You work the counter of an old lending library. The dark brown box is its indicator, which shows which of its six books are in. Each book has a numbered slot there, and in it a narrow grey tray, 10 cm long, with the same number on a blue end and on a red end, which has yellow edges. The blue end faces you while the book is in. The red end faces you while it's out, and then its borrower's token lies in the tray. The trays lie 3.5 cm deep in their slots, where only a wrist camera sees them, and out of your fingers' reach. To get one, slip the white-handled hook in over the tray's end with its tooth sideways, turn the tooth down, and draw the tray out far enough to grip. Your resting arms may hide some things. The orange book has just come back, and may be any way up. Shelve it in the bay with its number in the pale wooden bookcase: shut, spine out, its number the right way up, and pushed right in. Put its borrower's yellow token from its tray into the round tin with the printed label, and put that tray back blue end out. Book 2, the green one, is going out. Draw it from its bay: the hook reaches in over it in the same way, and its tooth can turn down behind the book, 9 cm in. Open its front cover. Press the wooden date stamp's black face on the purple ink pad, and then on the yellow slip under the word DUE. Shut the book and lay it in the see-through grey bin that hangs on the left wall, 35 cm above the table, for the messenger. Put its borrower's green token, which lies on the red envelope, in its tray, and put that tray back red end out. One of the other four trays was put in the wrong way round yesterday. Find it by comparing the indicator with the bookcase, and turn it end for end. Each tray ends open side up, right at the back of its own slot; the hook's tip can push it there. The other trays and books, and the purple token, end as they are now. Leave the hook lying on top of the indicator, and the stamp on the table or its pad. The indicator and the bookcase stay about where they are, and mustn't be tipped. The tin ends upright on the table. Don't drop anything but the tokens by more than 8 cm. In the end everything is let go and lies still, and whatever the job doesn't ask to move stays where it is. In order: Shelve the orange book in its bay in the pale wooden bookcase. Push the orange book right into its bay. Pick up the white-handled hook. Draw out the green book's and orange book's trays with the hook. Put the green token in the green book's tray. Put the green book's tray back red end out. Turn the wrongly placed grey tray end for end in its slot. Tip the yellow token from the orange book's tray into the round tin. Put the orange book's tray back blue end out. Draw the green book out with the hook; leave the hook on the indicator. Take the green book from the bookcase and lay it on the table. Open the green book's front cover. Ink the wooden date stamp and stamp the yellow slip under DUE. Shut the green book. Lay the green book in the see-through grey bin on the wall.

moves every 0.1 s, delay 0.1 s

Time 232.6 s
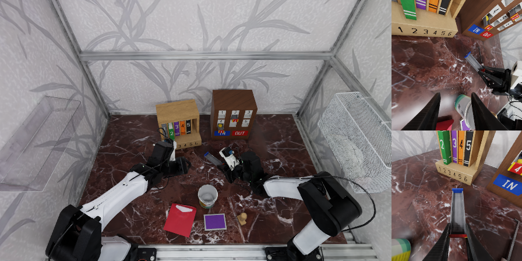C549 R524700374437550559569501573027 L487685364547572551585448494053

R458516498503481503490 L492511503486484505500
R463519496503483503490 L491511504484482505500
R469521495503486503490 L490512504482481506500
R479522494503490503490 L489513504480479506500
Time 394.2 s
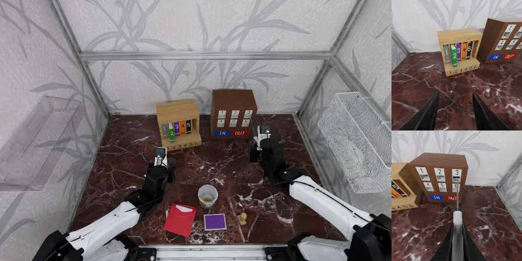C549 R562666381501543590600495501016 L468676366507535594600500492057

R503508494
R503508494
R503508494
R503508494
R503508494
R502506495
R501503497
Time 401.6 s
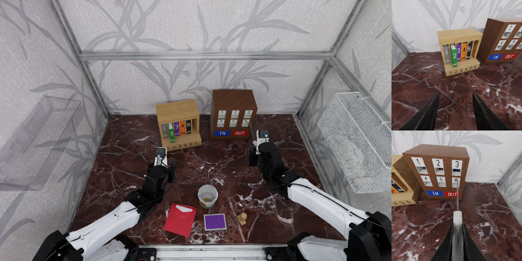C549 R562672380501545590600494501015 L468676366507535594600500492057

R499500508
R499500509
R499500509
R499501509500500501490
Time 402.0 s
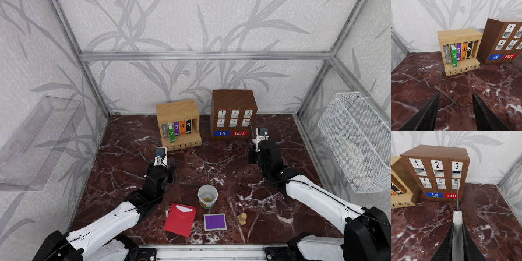C549 R562672383501545590600494501015 L468676366507535594600500492057

R499501509
R499501509
R499501509
R499500508
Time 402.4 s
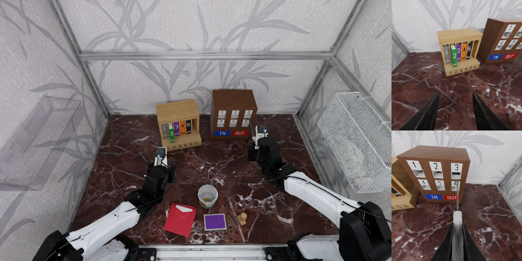C549 R562672386501545590600495501015 L468676366507535594600500492057

R499501508
R499501508
R499502509
R499503509500499501490
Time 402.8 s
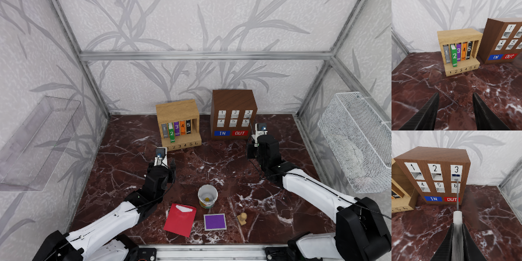C549 R562672388501544590600495501015 L468676366507535594600500492057

R499502509
R499502509
R499502507
R499502507
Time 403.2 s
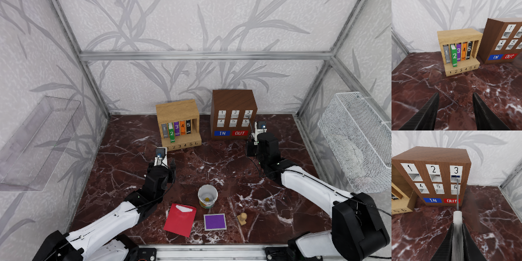C549 R562672391501544590600496501015 L468676366507535594600500492057

R499503507
R499504509
R499504509
R499504509
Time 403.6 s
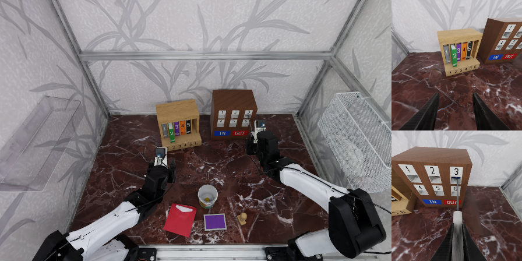C549 R562673394500544590600496502015 L468676366507535594600500492057

R499503508
R498502508
R499501509
R499501509
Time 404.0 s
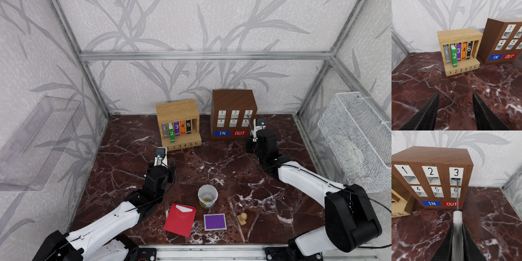C549 R562674396500544590600496502015 L468676366507535594600500492057

R499501509
R499501507
R499500506
R500500500
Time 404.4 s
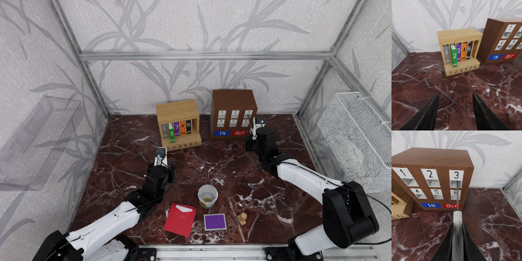C549 R562673398500544590600496502015 L468676366507535594600500492057

hold
R500500499
R500500498
R500500497
R500500496
R500500496
R500499491 L500502508500498500500
R500499486 L501504516500496500500
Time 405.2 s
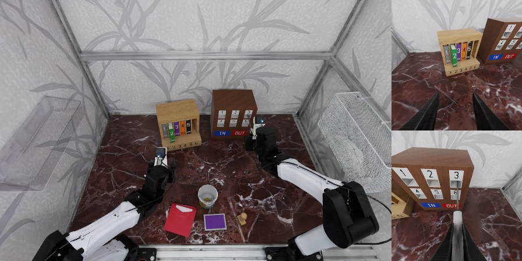C549 R562673398500545589600496502015 L468676366507535593600501492057

R500498477 L503506530500492499500
R502499470 L504501540502488498500
R501502468 L502495545504486497500
R501505470 L501494546505485496500
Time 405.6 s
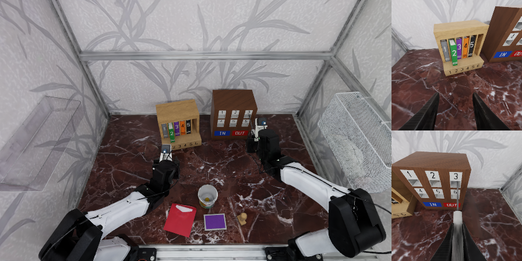C549 R562670393499542591600497502015 L471682374501539592600503497057

R502509472497502499490 L499495546505485496500
R503508474497503499490 L498498547505484497500
R504508479497503500490 L497497534504487497500
R504509484497503500490 L496498534504489498500
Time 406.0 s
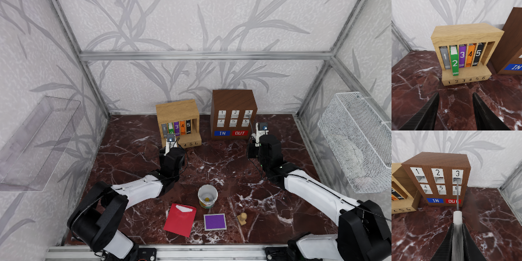C549 R562669387499541591600496503016 L473683389489538592599502511057

R505512487496502499490 L495498536503489498500
R504513488496502499490 L495500536503490498500
R504504487496499499490 L495502532502493499500
R505495487497496499490 L494503526502496499500
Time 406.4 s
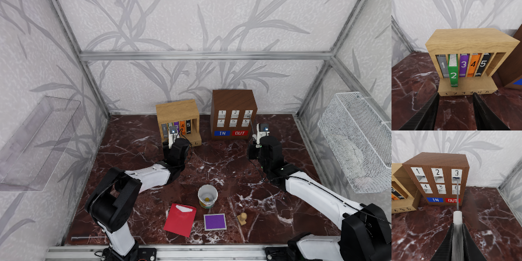C549 R562669385500542591600496502016 L473684399483536592598501518057

R507480487497492499490 L494501520502497499500
R506469487497488499490 L496499514
R506464489497486498490 L499499509
R502463487496483498490 L500498507
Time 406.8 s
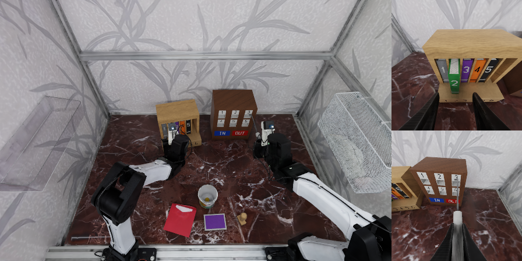C549 R565658384493541591600497509016 L472684403481535592598500520057

R500468485494482497490 L500500506
R500470484493481497490 L499501505
R497484485493484497490 L499501505
R496483485494483498490 L499501505
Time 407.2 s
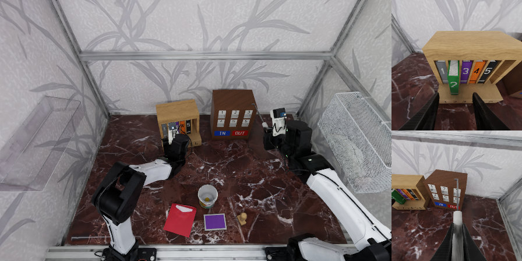C549 R568645383483540590598495520016 L472684403481535592598500520057

R496481486493481498490 L499501505
R498476488494482498490 L499501505
R494484503494480498490 L499501505
R488501514492478498490 L499501504
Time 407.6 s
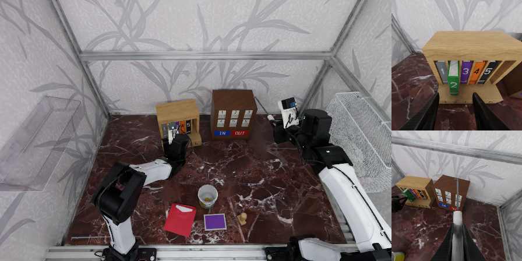C549 R570631382471539587594493535016 L472684404481535592598499521057

R485521527491479498490 L500501502
R484530531491481499490
R482528530494482499490
R486516518497487500490
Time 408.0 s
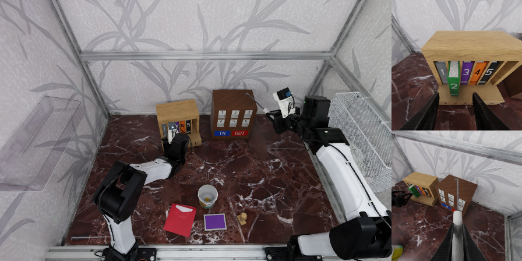C549 R567638395458547578586494550016 L472684404481535592598499521057

R487511520499488501490
R488509524500488501490
R487512535500487501490
R490514525499490501490
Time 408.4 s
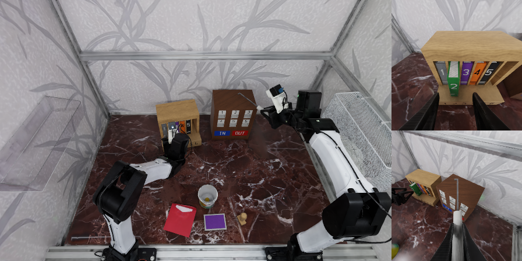C549 R565640404451547573581494558016 L472684404481535592598499521057

R489517524498489501490
R489514525499488501490
R488512534499487501490
R490516522497490500490
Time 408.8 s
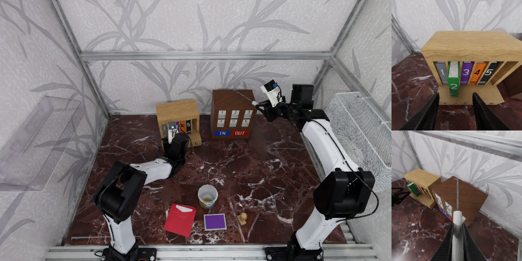C549 R563643416444545570575492565016 L472684404481535592598499521057

R489522519495490500490
R489522516494489501490
R489520520495489501490
R490523516494490501490
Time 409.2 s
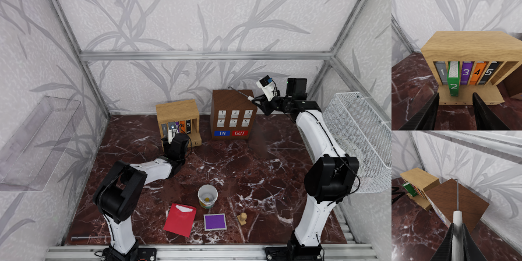C549 R561645424440545566571490570016 L472684404481535592598499521057

R492527508493492501490
R493525503493493501490
R493523501493494502490
R494520501494495502490
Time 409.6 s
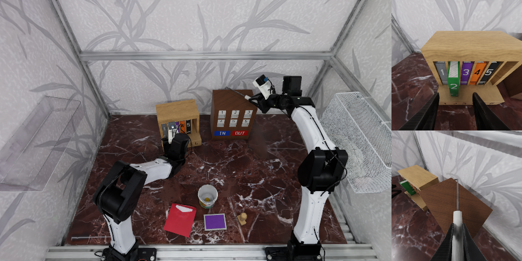C549 R560650430437546562566490574015 L472684404481535592598499521057

R494519500494495502490
R495518499494496502490
R496519497494496502490
R496520495494497502490
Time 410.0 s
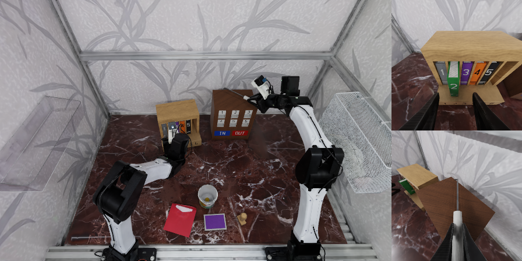C549 R560652432435546561565491576015 L472684404481535592598499521057

R496521495494497502490
R496521495494498501490
R496519495494498501490
R496517495494498502490
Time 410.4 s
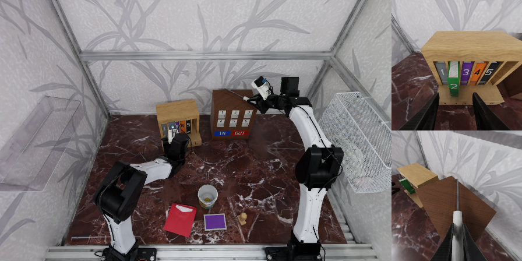C549 R560653432435546560564491576015 L472684404481535592598499521057

R496516495494498502490
R496517495494498502490
R496517495494498502490
R496517495494498502490
R496517495494498502490
R496517494494498502490
R497515495495498501490
R497512496496498501490
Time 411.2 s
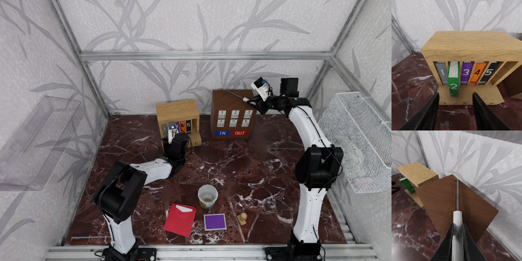C549 R559655431435547560564492576015 L472684404481535592598499521057

R497510496496498501490
R497510496496498501490
R497510496496498501490
R497510496496499501490
R497510496496499501490
R497510496496499501490
R497510496496499501490
R497510496496499501490
R497508496496499501490
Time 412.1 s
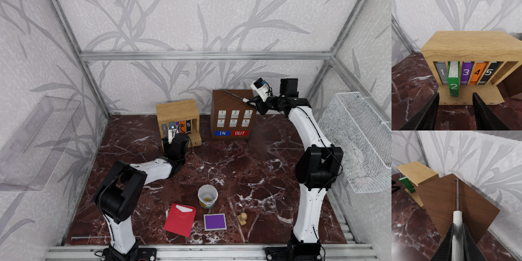C549 R559656431435548559564493577015 L472684404481535592598499521057

R497505497497499501490
R498503498
R498504498
R498504498
R498504498
R499504498
R499504498
R498504498
R498504498
R498504498
R499504498
R498504498
R499503498
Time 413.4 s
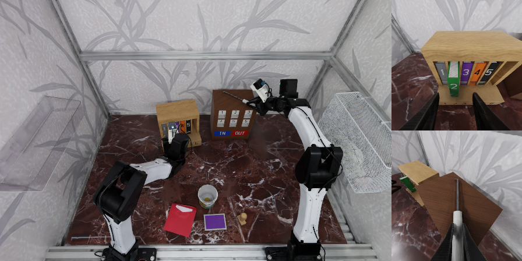C549 R559657431434548558563494577015 L472684404481535592598499521057

R499503499
R499503499
R499502500
R499502500
L499501503
L498502506
L498502506
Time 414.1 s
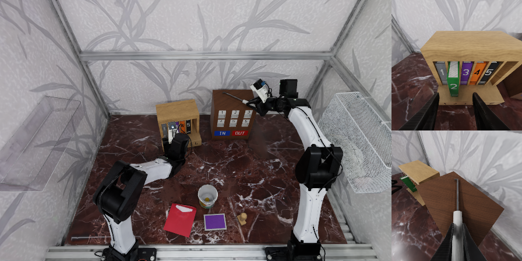C549 R559657430434548558563494577015 L472684405481535592598499520057

L496502507
L494501508
L494501510
L494501510
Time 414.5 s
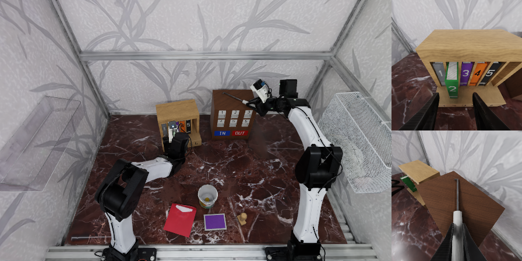C549 R559657430434548557563495577015 L472685406481535592598499520057

L495502510501501501500
L495501508
L495501508
L496500509
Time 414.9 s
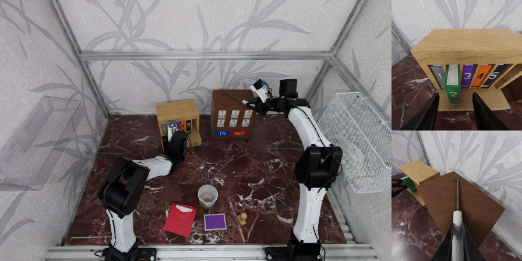C549 R559657430434548557563495577015 L470687409482535592598500520057

L496500510
L495500510
L494501510
L495501508
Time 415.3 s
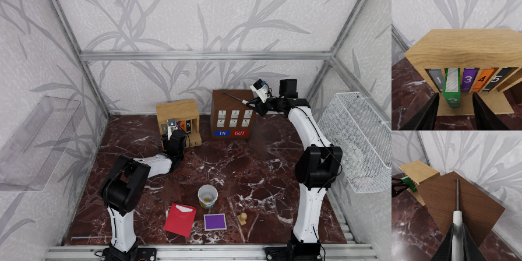C549 R559657430434548557563495577015 L470687411482535592598500519057

L495501508
L495502508
L495501507
L496500505
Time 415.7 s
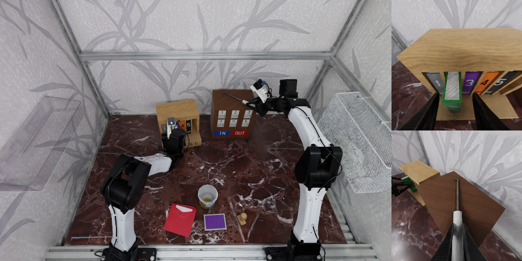C549 R559657430434548557563495577015 L469688414482535592598500519057

L497499503
L498498502
L497499502
L497499502
L497499502
L497499502
L497499502
L497500502
L497500502
L498500501
hold
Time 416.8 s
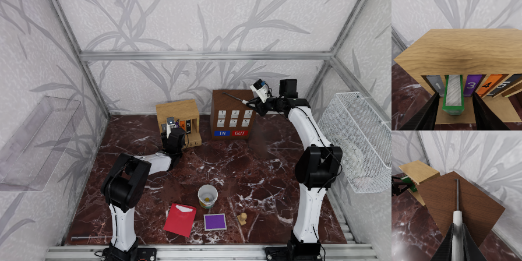C549 R559657430434548557563495577015 L469688415482535592598500519057

hold
R501500500500500500530 L499499500500501500460
R501500500500500500530 L499499500500501500460
R500500500500500500524 L499500500500500500461
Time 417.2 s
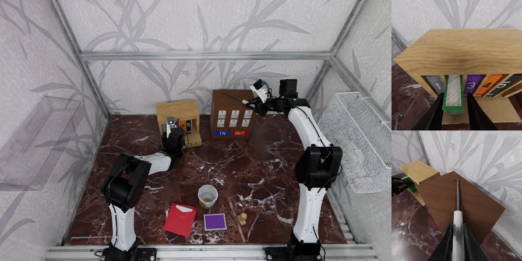C549 R559657430434548557563495577043 L468688415481535592598500520022

L501499500500501499479
L501499499500501500479
L501500499500501500479
R504497497 L502499495
R508494494 L503499491
R515486486 L505499481
R523478478 L506499471
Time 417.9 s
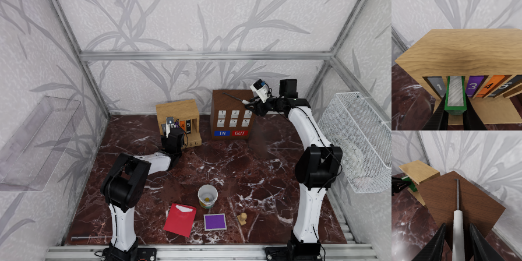C549 R560657430434549557563496577044 L468688415482534592598500519022

R526474474 L507497461
R522470472 L508496457
R509473477503496500500 L508490456499498499490
R500479481503495501500 L510483457500498497490
